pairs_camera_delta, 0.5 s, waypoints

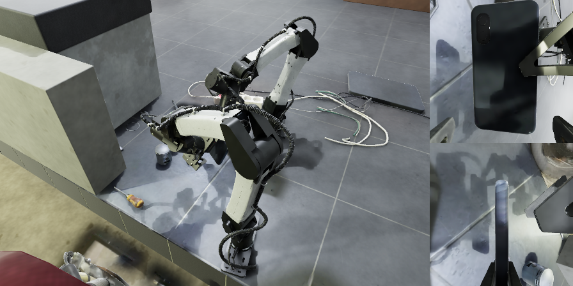R 13 -23 962, -26 96 0, -79 -21 -58, 10. L -9 19 906, 51 12 85, 58 -78 -24, 93. Camera 773, 0 -74 -67

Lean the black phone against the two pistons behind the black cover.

R: position x=-45 y=-13 z=+12 rotation rx=+2.7 ry=+18.5 rz=-2.8 grip=-10 | L: position x=-15 y=+55 z=-58 rotation rx=-8.8 ry=-12.7 rz=+8.2 grip=+1
